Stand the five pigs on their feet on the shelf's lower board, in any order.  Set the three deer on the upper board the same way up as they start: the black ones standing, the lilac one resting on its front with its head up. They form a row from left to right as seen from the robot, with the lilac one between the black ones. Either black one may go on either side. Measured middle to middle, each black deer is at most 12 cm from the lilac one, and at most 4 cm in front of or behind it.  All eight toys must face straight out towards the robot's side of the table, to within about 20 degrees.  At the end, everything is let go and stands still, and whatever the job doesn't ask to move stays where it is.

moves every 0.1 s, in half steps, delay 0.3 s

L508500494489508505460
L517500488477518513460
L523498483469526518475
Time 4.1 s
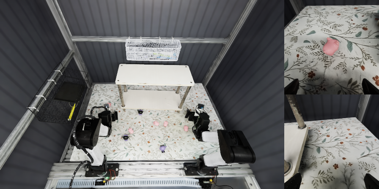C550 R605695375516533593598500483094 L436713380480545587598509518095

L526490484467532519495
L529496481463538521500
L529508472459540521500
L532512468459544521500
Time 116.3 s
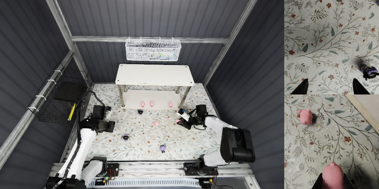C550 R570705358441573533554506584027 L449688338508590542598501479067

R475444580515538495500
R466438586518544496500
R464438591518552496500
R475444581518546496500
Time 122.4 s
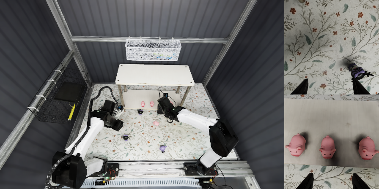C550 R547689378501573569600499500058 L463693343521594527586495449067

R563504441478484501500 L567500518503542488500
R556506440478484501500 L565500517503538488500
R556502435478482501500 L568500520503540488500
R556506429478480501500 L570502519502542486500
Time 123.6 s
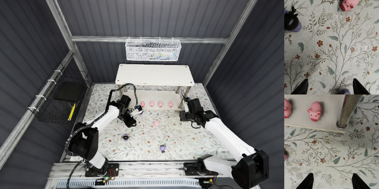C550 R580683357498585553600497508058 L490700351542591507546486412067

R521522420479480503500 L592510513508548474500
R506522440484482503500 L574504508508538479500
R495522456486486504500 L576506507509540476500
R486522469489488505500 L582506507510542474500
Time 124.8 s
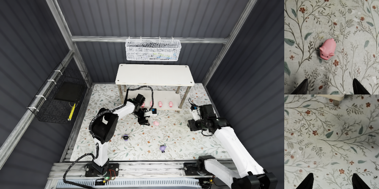C550 R588685341493591540598498521058 L521709358561578489492493401067

L540498497503518483500
L535498495502516486500
L531496495502514486500
L531496495502514486500
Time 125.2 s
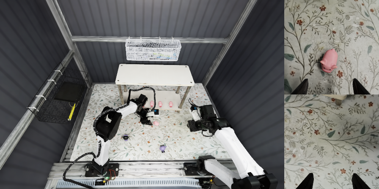C550 R588685341492591540598499521058 L526710359565575487483497401067

L531498495502516486500
L528498494501514488500
L524496494500510489500
L518494492499508492500
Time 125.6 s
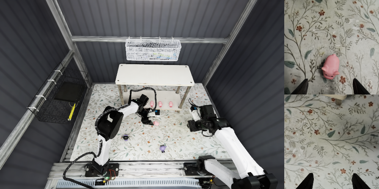C550 R588685341492591540598499521058 L528711359567573486479500402067

L516494493497508493500
L514494492497506493500
L514494492497506493500
L510498489496506495500
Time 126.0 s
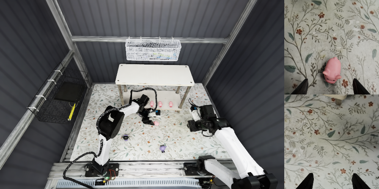C550 R588685341492591540598499521058 L530711360567573485477501403067

L507500492497504497500
L502500495
hold
hold
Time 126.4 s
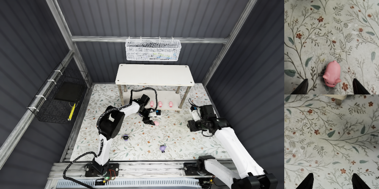C550 R588685341492591540598499521058 L532710359569571483475501403067

hold
L504514498
L509526496
L513544494
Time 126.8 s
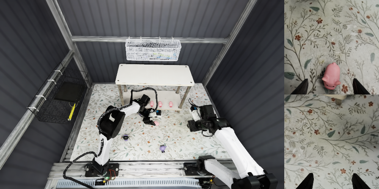C550 R588685341492591540598499521058 L532710359569570482474501403067

L516556493
L512556492
L509550496
L504534500500494500500
L503524501500494500500
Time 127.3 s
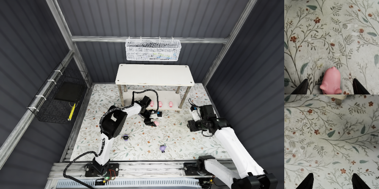C550 R588685341492591540598499521058 L535716357569570481472501404067

L498520501499494503494
L497516499499494503494
L497516497497496503489
L497516497497496503489
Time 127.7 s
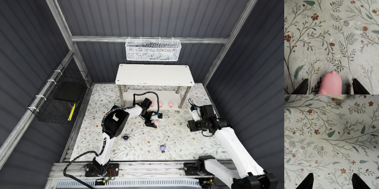C550 R588685341492591540598499521058 L536718358570569482473502404065

L495516498497496503489
L495516498497496503489
L495512498499496503489
L498506501501498502489
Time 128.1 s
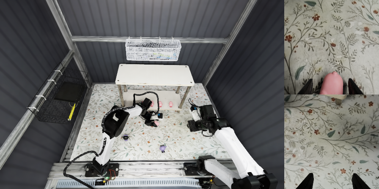C550 R588685341492591540598499521058 L536719358570569482474502404050

L499502503501498502489
L498502501501500502489
L498502501501500502489
L497502499501500502489
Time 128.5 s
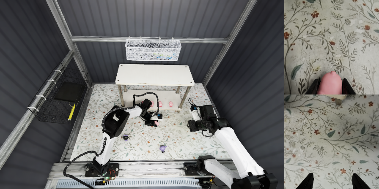C550 R588685341492591540598499521058 L535720357570569482475501403035

L497502499501500502489
L497502499501500502494
L497502499501500502494
L497490499501500502494
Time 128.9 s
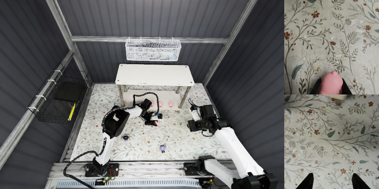C550 R588685341492591540598499521058 L535720357570569483475501403029

L497480499501500502504
L495458504501494502500
L492436510501488502500
L485416524500472500500
L482398537503458497500
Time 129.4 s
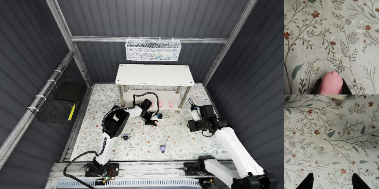C550 R588685341492591540598499521058 L535720357570570483475501403029

L478394547506448493500
L476402553506444493500
L473412561507442492500
L468418565507440492500
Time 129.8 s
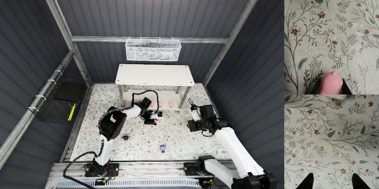C550 R588685341492591540598499521058 L532712358568572491490498401029

L461420564507438492500
L459418565509438491500
L455418566511438491500
L453420565513438490500
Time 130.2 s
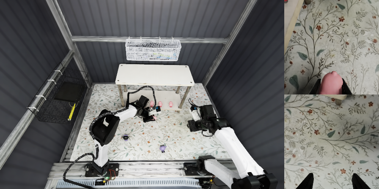C550 R588685341492591540598499521058 L527705363567574510517498401029

L447426563513438490500
L444428560513438490500
L442432561513438490500
L439434560513438490500
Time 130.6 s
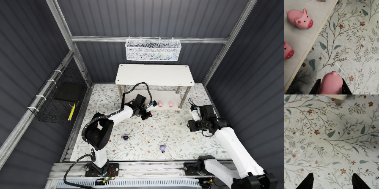C550 R588685341492591540598499521058 L519699369560575528544499410029

L438438557513438490500
L435440556516438491500
L437444555516438491500
L437448555517438490500
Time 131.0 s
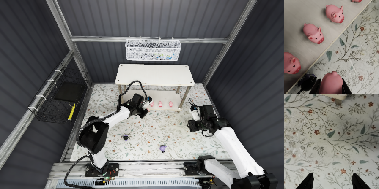C550 R588685341492591540598499521058 L511696373549576544567500426029

L438454557517436490500
L438458557517436490500
L443462559518436492500
L444470560518436492500
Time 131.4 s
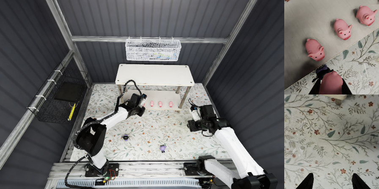C550 R588685341492591540598499521058 L502696377534576555584501447029

L447480563516436493500
L454492567516434493500
L460498571516438493500
L466490570519442494500
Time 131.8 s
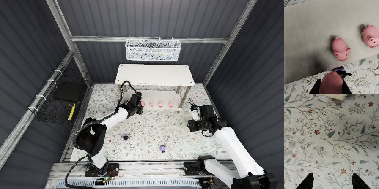C550 R588685341492591540598499521058 L495696381517575564596503472029

L474480564521452493500
L480476557521462493500
L485476549518472492500
L490478546516478493500
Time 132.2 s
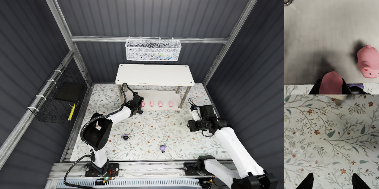C550 R588685341492591540598499521058 L490703386498575566600505497029

L493478543515484495500
L491482539515486495500
L491488535514490496500
L491492533512492497500
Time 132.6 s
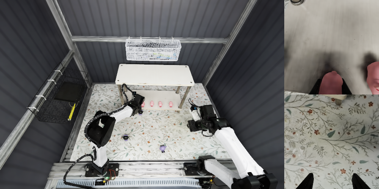C550 R588685341492591540598499521058 L489704389493574567600503506029

L490494531510492498500
L488496527508492499500
L488496523506492499500
L488496521504494498500
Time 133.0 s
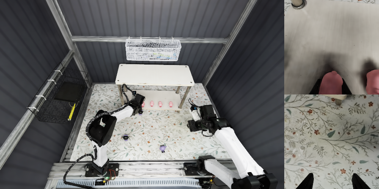C550 R588685341492591540598499521058 L489704391493572569600502508029

L487496519504494498500
L487496519504494498500
L489496518504494498500
L490496516
